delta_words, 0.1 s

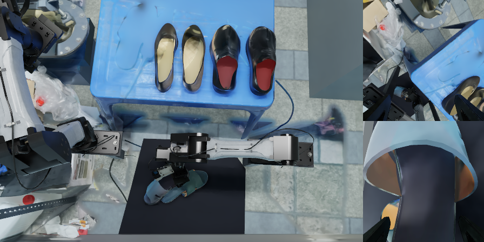R -27 1390 12, -9 84 -53, -39 46 80, 92. L -357 729 344, -3 96 29, 64 -20 74, 86. Camera 1455, 0 98 20, 100 0 0

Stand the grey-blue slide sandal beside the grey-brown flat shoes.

R left 1 up 1 close 4 L right 0 open 1
